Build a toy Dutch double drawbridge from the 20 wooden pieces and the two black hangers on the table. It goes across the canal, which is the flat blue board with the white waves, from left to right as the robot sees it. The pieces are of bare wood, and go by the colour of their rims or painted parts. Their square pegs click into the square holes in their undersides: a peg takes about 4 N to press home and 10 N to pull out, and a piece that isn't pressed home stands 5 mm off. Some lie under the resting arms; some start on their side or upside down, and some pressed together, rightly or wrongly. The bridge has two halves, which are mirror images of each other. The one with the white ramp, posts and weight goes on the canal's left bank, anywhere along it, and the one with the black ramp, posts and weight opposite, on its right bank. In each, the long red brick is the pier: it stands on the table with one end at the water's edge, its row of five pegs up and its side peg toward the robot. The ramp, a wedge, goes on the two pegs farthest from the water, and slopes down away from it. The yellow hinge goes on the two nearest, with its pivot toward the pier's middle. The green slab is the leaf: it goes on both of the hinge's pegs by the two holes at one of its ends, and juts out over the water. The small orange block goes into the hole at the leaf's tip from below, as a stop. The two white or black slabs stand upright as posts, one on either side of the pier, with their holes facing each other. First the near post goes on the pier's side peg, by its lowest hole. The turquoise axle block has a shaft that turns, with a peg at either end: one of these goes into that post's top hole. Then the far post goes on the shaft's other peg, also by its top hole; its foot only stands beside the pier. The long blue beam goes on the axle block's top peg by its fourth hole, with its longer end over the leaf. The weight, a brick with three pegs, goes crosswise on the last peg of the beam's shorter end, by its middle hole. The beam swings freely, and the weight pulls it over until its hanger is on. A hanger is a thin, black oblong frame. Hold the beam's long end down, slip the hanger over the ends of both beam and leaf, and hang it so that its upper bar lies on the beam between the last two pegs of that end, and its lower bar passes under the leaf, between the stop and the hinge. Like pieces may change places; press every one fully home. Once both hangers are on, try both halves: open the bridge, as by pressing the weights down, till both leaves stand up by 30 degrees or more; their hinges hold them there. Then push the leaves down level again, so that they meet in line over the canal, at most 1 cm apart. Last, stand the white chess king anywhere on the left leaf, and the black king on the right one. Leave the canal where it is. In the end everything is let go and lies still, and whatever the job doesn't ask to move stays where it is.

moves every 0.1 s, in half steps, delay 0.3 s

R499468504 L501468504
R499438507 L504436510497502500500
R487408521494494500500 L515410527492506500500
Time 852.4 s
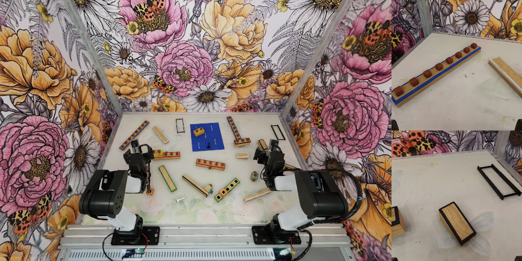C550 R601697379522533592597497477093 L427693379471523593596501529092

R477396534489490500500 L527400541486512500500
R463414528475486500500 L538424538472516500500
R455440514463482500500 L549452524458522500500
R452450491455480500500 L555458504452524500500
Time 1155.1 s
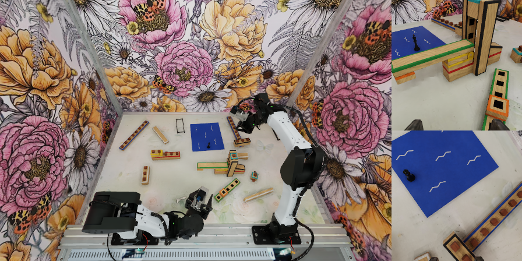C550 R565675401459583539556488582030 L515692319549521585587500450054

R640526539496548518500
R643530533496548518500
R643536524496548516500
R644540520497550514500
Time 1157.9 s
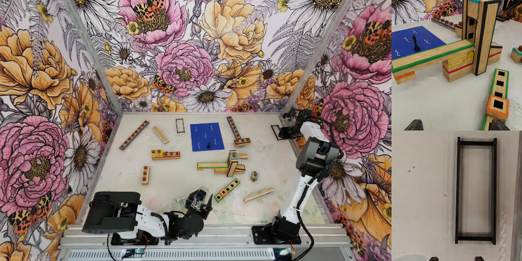C550 R634704409496588548599499511030 L515692319549521585587500450054

R499508501
R499508501
R497508500
R497508500
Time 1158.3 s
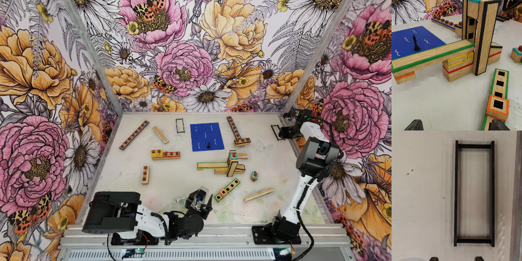C550 R635704410496587549600499510030 L515692319549521585587500450054

R497508500
R497508500
R497508500
R496524513500502503500
R494536523501504501500
R494534523
R497528523
R497518523
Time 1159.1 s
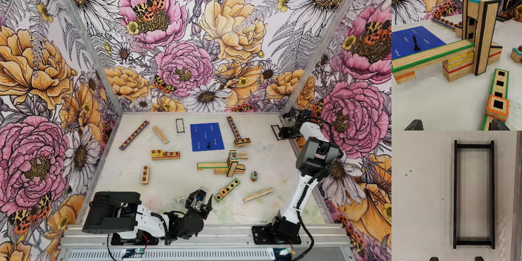C550 R635707410496587548600500509030 L515692319549521585587500450054

R497514523
R499512521
R500504520
R501498521
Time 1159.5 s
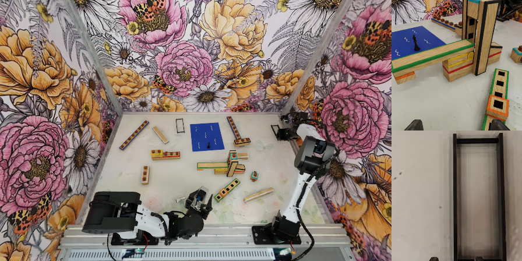C550 R634713412495588548600501508030 L515692319549521585587500450054

R503496523506500497500
R503498523506500497500
R501498524506500497500
R500496520
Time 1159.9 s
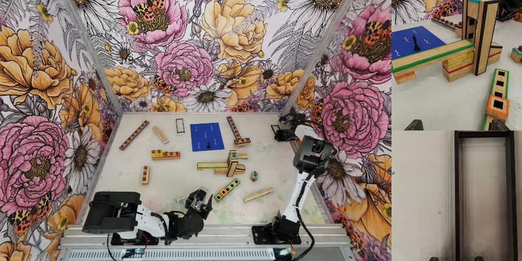C550 R634716413495588547600502507030 L515692319549521585587500450054

R500496517
R500496511
R499496510
R499496510
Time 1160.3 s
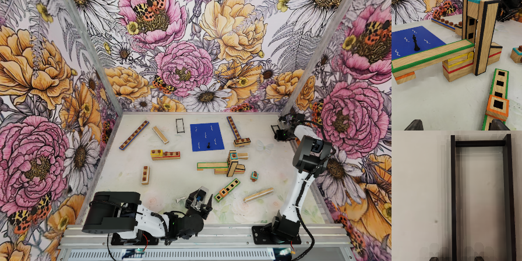C550 R634717415496587549600501507030 L515692319549521585587500450054

R499496510
R499496510
R497494508
R499496507
R499496507
R500496506
R499496504
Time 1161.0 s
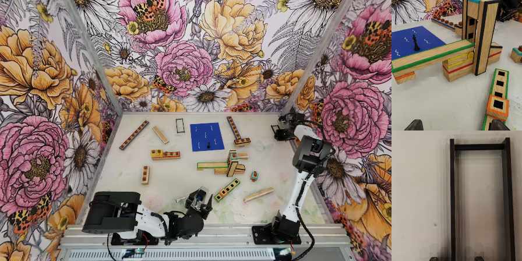C550 R634717416496587549600501507030 L515692319549521585587500450054

R499496504
R499496504
R499496504
R499496504
R499496504
R499496504
R499496504
R499496504
R499496504
R500496503
R501496501
R501496499
R501496499
R501496499
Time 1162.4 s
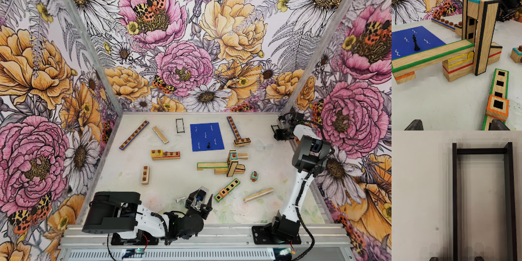C550 R634717416496587550600501508030 L515692319549521585587500450054

R501496499499500499471
R501496499499500499471
R501496499499500499490
R501498496
R501496496
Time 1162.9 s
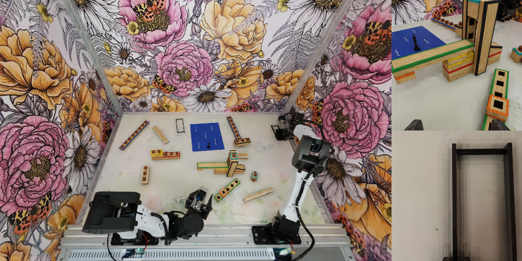C550 R634716417496587550600500507003 L515692319549521585587500450054

R500496497
R500496497
R500496497
R500496497
R500496497
R501496499
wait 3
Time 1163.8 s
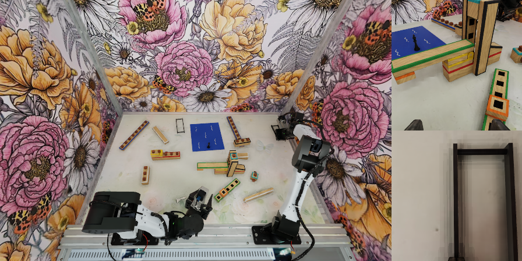C550 R634717416496587549600500507003 L515692319549521585587500450054

hold
R501478501 L510490518504506510500
R501458501 L521480535507514521500
R473428510508504506498 L535456567517526534509
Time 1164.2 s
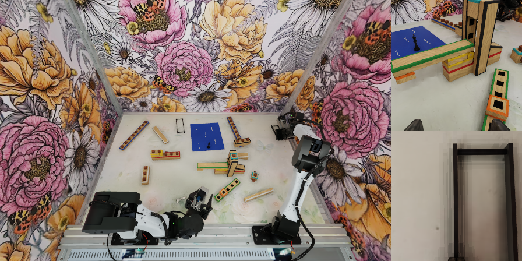C550 R634716416496587549600500507003 L515692319549521585587500450054

R443406517513506513498 L546434581524540547509
R401386522518510521498 L541410592537552554512
R374356529528512528498 L534398591546560561508
R357340526532514535499 L515390581556564565505
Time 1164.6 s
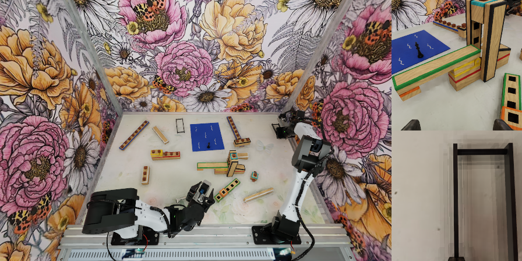C550 R632713417496587548600502506003 L517687331549523584584513448062

R356346519534516540498 L504384569563566564500
R359360511531516545498 L487378552571564562500
R360372504528516548498 L476372541576564560500
R359376494527514552498 L466372523582560557500
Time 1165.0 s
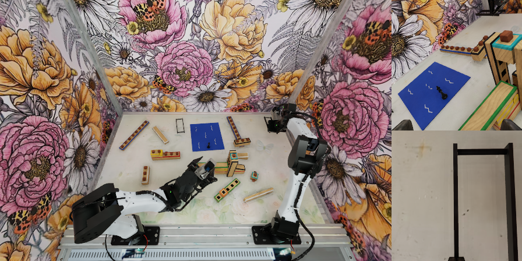C550 R611696421487581557599514502003 L516670351558519579566547441070

R359370488525512554498 L460370508585556554500
R359364477525508557498 L462380490582550548500
R360360473524506558498 L466390480578546544500
R363362459521504561498 L493414482564538536500
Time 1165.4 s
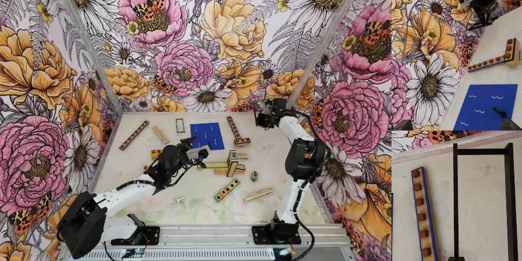C550 R588684420474573563593535498003 L507651363569510571536581454070

R363366450518502561498 L516436487549530527500
R366368439514498562498 L524460487531524517500
R369368430513496564498 L520482489517516509500
R376370420508494565498 L513492487507512504500
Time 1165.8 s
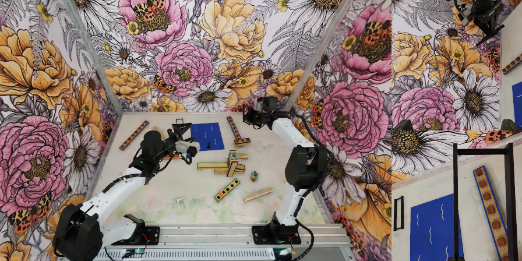C550 R565669413458561567581559497003 L501637364578502563514597480070

R380372411505490565498 L510490487504508501500
R387374401501488566498 L507490490503508500500
R393374392500486565498 L507490490503506500500
R401378381494482565498 L506488492501506499500
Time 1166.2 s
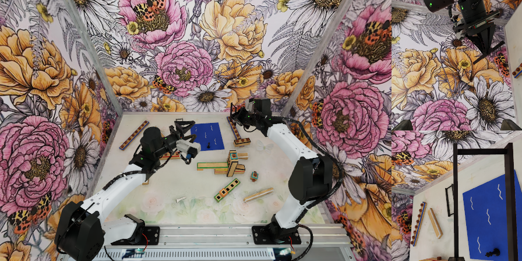C550 R544656401441548565562579498003 L503636364581502559509599485070

R406380374491480565498 L507488490501506499500
R420388374490478561498 L506488492501506499500
R431396374487476558498 L506486492503506497500
R451410391490478549498 L506486492503506497500
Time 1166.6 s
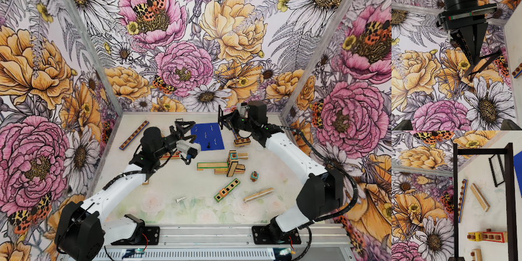C550 R527644384424534556537593494003 L503637364581502559508599485070

R463420407491480542498 L506486492503506497500
R482438439500488531498 L506486492503506497500
R493452465504494521498 L506486492503506497500
R501462482508498514498 L506486492
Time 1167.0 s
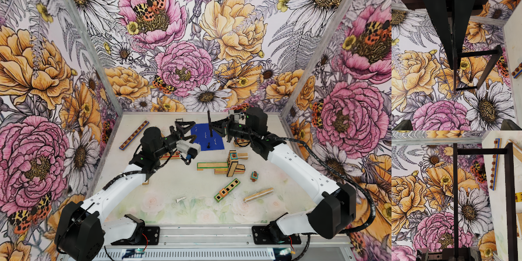C550 R516634367413521545516598486003 L503637364581502559508599485070

R504466487511498511498 L506488494
R504466487513498510498 L503488497
R504468487514498509498 L501488499
R504468487514498509498 L500488500
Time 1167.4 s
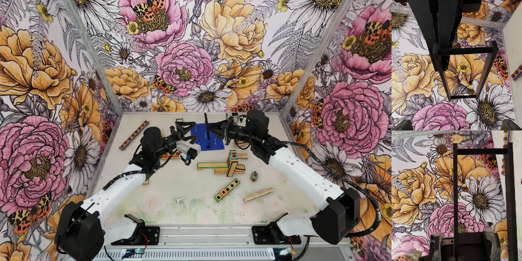C550 R515632364411518542511598482003 L504637363582502557507599485070

R504468487516498507498 L500488500
R504468487516498507498 L500488500
R504470487516498507498 L500488500
R504468487516498507498 L500488500
R504468487516498507498 L500490500
R504468487516498507498 L500492500
R504470487516498507498 L500494500
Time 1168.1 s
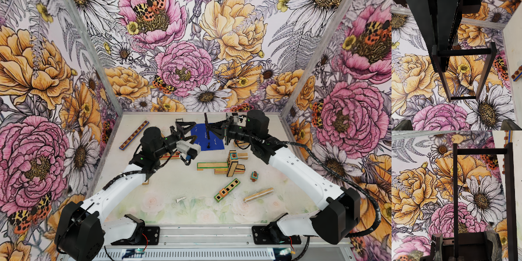C550 R515632364411517542510598482003 L504636363582502557508599486070

R504468487516498507498 L500496500
R504470487514498506498 L500496500
R504472487513498507498
R503474489513498507498
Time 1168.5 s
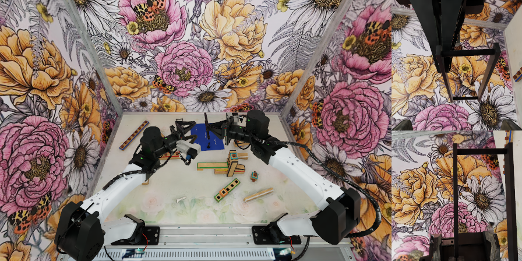C550 R515632364411517543510598483003 L504635363582501557508599486070

R503474489511498506498
R503476489511498506498
R503476489511498506498
R503476489511498506498
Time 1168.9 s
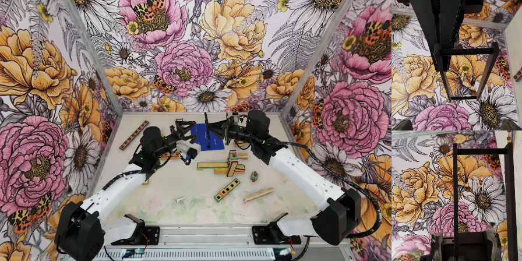C550 R515631364411516543510598483003 L504635363582501557508599486070

R503476489511498506498
R503476489511498506498
R503476489511498506498
R503478492510498504498
R501484493508498503498
R500494497
hold
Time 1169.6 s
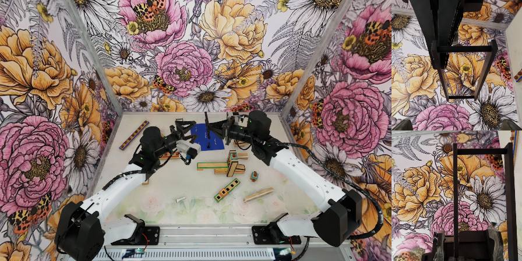C550 R515629363411513543508599487003 L504635363582501557508599486070

hold
hold
L518502510496504501500
L532502518493506501500
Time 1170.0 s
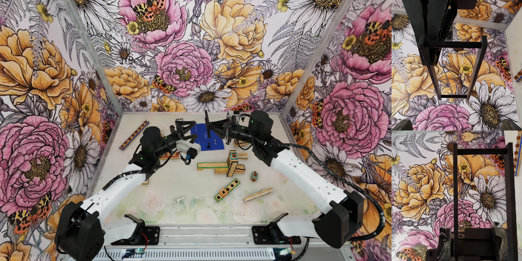C550 R515628362410511543507599488003 L504635363582501557509599486070

L537506523492508503500
L535516518492506503500
L530518513493504504500
L525516511494502503500
L523512511
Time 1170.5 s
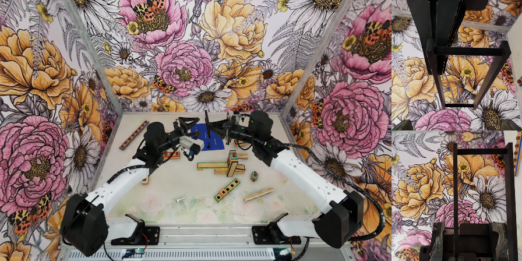C550 R515628362410511542507599489003 L508634367584501555508599485070

L514510511
L511510511
L511508514
L514506514
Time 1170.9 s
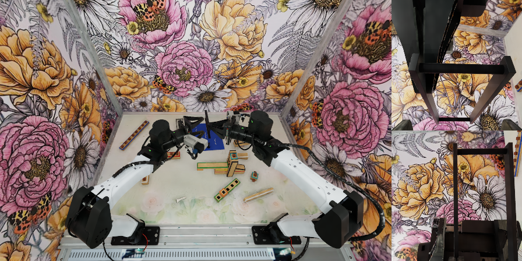C550 R515628362410511542507599489003 L512635368585502552507598483070

L514506514
L508506511
L501506510
L499504507
